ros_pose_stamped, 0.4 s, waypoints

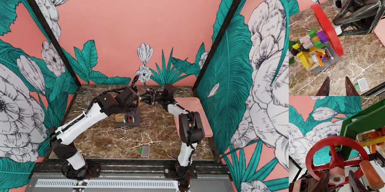R 384 -49 261, -8 100 0, -32 -2 -95, 33. L 286 5 289, 52 -25 -82, -43 -90 1, 28. Camera -122 -60 910, 63 -1 -78, 1 -100 2
right_pose: {position: {x: 0.3841, y: -0.0487, z: 0.2613}, orientation: {x: -0.701, y: 0.086, z: 0.141, w: 0.694}}
right_gripper: {position: 0.0331}
left_pose: {position: {x: 0.2863, y: 0.0047, z: 0.2890}, orientation: {x: 0.930, y: -0.209, z: 0.295, w: 0.070}}
left_gripper: {position: 0.0278}

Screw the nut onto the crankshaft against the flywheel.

right_pose: {position: {x: 0.3809, y: -0.0506, z: 0.2646}, orientation: {x: -0.705, y: -0.050, z: 0.010, w: 0.708}}
right_gripper: {position: 0.0327}
left_pose: {position: {x: 0.2867, y: 0.0053, z: 0.2883}, orientation: {x: 0.932, y: -0.206, z: 0.290, w: 0.064}}
left_gripper: {position: 0.0275}
